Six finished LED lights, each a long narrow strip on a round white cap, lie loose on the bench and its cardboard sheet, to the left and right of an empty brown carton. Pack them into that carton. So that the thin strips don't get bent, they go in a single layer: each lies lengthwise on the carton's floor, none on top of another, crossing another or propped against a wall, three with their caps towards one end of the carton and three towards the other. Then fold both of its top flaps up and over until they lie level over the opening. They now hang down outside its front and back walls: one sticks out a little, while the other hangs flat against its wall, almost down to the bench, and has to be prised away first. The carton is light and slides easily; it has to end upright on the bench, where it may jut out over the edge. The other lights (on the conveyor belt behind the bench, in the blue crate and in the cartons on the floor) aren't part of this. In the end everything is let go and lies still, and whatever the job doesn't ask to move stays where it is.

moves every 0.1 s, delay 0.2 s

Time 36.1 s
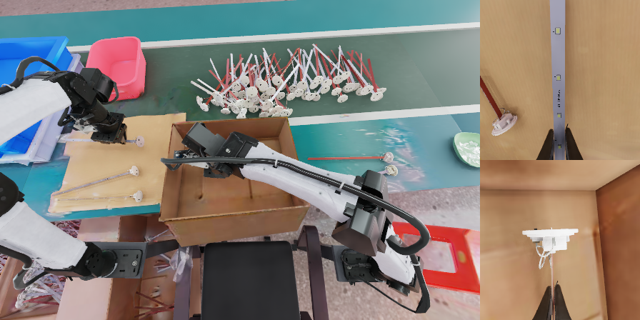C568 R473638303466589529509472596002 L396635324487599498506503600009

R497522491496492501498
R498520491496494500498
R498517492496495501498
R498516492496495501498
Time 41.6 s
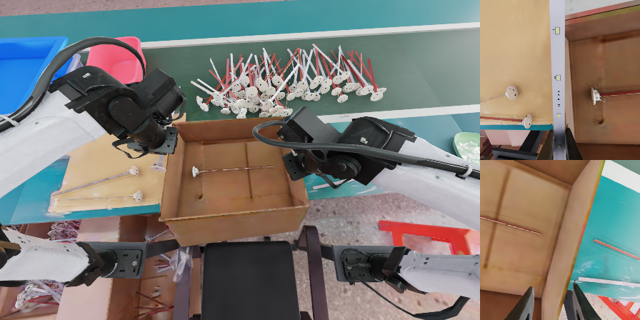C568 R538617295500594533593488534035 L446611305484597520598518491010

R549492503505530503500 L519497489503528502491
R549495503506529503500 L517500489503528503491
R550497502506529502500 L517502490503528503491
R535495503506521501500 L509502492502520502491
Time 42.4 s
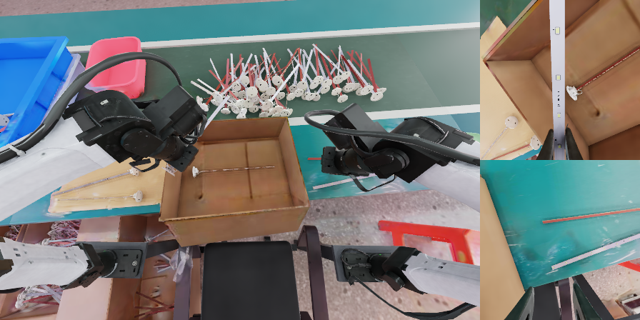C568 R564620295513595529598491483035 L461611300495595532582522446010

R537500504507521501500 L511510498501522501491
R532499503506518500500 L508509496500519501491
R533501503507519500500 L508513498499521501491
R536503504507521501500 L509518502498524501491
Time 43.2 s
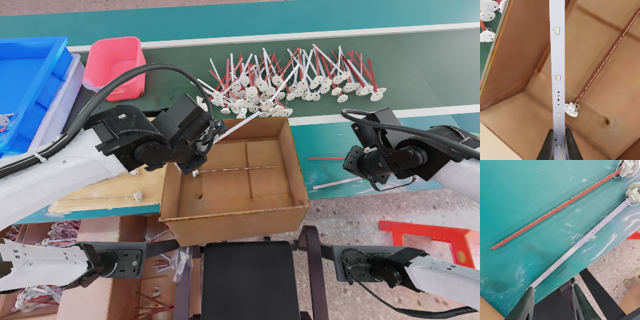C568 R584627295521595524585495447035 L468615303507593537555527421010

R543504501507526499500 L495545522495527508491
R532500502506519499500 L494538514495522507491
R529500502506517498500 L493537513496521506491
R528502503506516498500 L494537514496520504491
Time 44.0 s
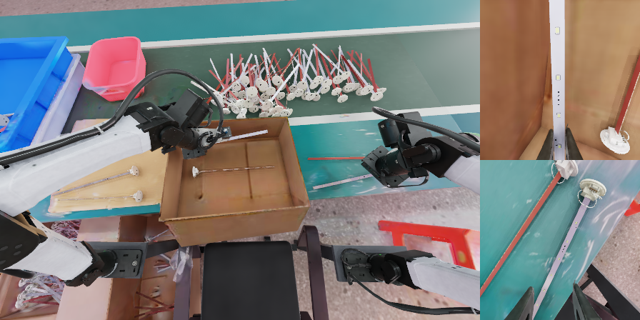C568 R603634295527595518558500418035 L467632318511594533520531407010

R518511501502507497500 L496528498496506501491
R516509500501505496500 L494528497495505501491
R514506501501505496500 L494525497495504501491
R513505501501504497500 L494523497496503500491
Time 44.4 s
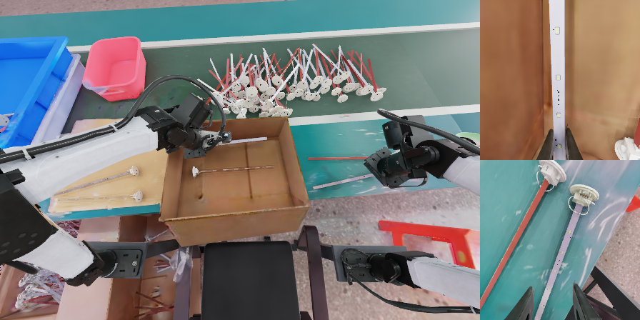C568 R607637295528594518552501414035 L467638320511594533511531406010

R513504502501504497500 L495522497496503500491
R513504501501504497500 L495522496496503500491
R512504501501503497500 L495522496495503500491
R510503501501503497500 L494520495495502500491
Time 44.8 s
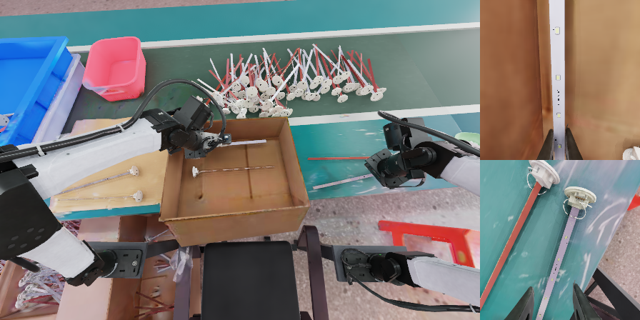C568 R609640295528594517549501413035 L467642321511594532509532406010

R508501501501502497500 L495517495496501499491
R507499501501501497500 L496514494496501499491
R507498501501501497500 L495513493496501499491
R507497502501501497500 L495513494496501499491
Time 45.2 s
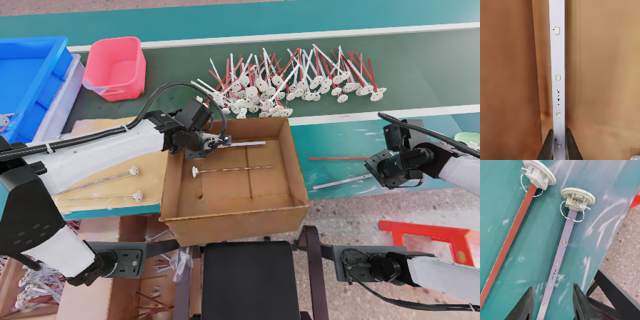C568 R610641295529594517548501412035 L466644321511594532508531405010

R507497502501502497500 L495513494496501499491
R506497502501501497500 L497509495496501499491
R505497502501501497500 L499506497
R503498501 L500504498
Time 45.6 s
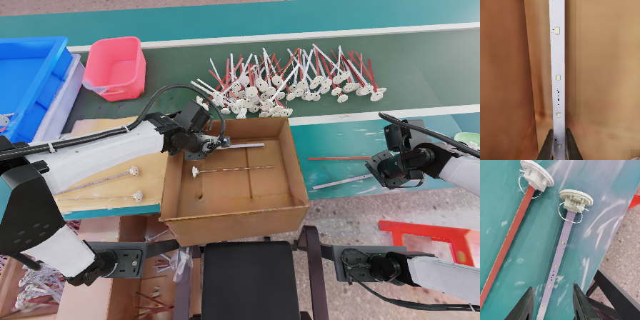C568 R611641295529594517547501412035 L465646320511595530508529405010

R502498501 L500502499
hold
hold
hold
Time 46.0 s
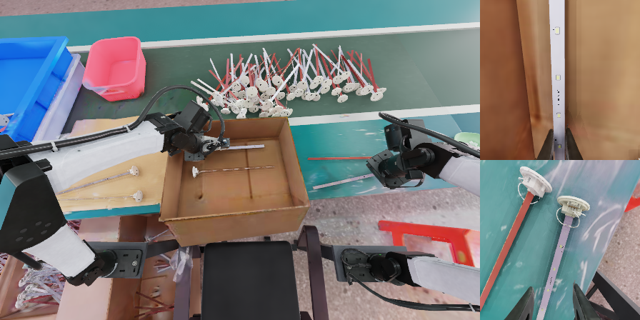C568 R612641295532593517547500411035 L465647320513595528507527404010

hold
R505513503501508500500 L499503500
R510527505501517500500 L500506500
R512532501499523500500 L499505500500500501527
R511530495498525501500 L499503500500500501527
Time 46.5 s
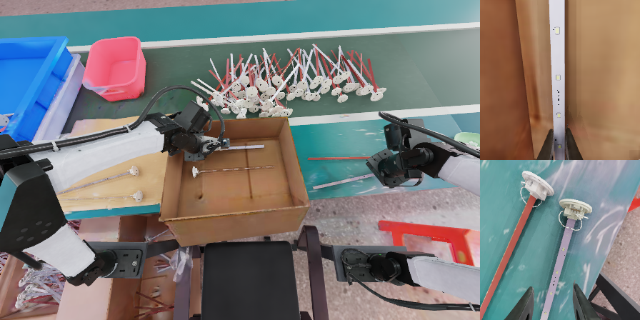C568 R613643297533593518543502410035 L465647320512595528507527404010

R508518497500519500500 L499488498501500500518
R506511501502512500500 L498474497
R504504503502506500500 L503466486498500499500
R502502502501503500500 L512457480497500495500
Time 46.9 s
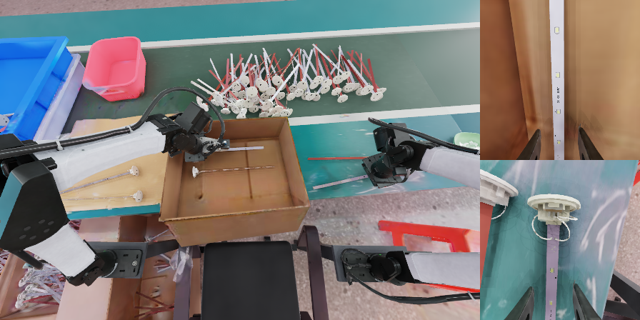C568 R616652296535593508524499403035 L464649318511596526507525403035

L519454487500500492500
L528458482499499489500
L530466474495499489500
L531470466491499489500
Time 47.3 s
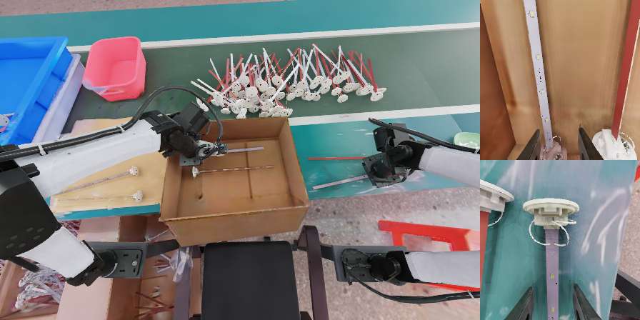C568 R617653296535593508521500402035 L462645312508598517506517402035

L527472478495499490500
L527470478496498489500
L528468473494497489500
R500499502 L530467465491497489500
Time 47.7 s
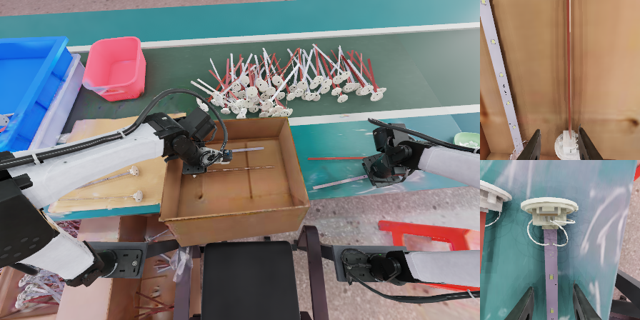C568 R617653296535593507520500402035 L468642301512599505506504400035

R500499502 L526470476495498490500
R500499502 L526470476494498489500
L527470471493497489500
R500499502 L530468464491497488500
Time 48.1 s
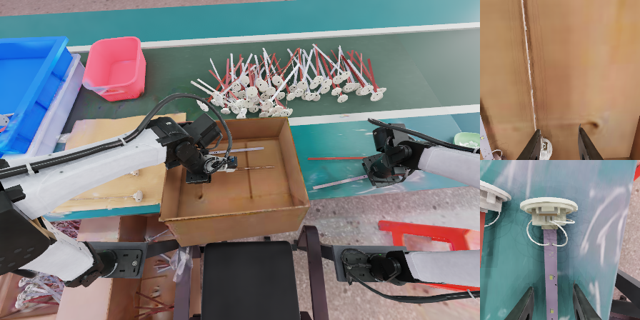C568 R617653296535593507520500402035 L473640291516599494508493401035

L525470473494498490500
R500499500500500500486 L523472471492497490500
R500499500500500500486 L524473467490497491500
R500500500500500500493 L525473464489497490500
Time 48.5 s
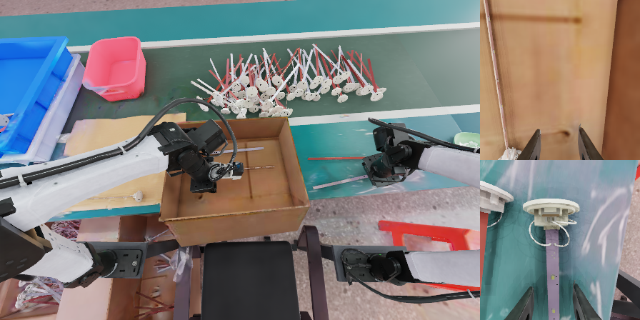C568 R617653297535593507520500402032 L478637282522596485509483402035

R500500500500500500477 L517474459492498491500
R500500499500500500477 L507476456495498492500
R500500499500500500490 L503479466498498494500
R500500499500500500490 L500482471499498496500
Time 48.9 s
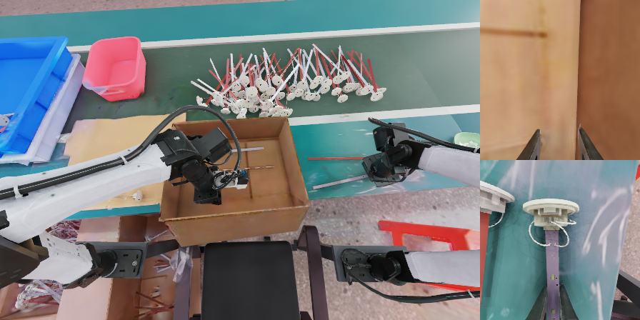C568 R617653297536593508520500402010 L482635273526593475510472404035

R500500499500500500490 L497487473500498497500
R499490500 L495489473500498497500
R499481499 L496488474
R496467502501494500490 L493481486501499498500
